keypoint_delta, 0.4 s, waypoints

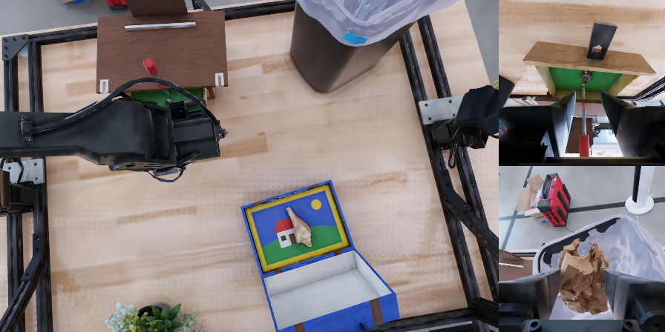R 220 309 364, -37 70 62, 93 28 24, 44. L -162 570 201, -11 82 56, -98 0 -19, 39. Camera 697, 0 98 18, 100 0 0

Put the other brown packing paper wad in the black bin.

R467553555544545481530524468 L500500500496500498505499501
